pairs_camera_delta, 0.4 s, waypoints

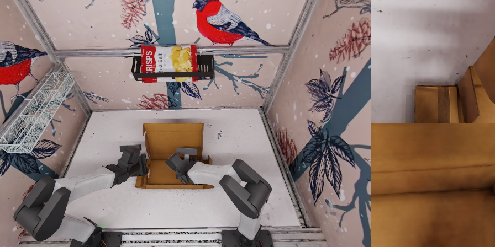R 5 254 930, 5 2 100, 100 5 -5, 41. L -220 235 936, 12 -2 99, 99 -8 -12, 43. Camera 887, -2 -65 -76

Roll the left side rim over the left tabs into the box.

R: position x=+5 y=+9 z=+0 rotation rx=-2.0 ry=+0.5 rz=-1.1 grip=+1 | L: position x=+3 y=-6 z=-8 rotation rx=+1.4 ry=+3.0 rz=-2.5 grip=-4
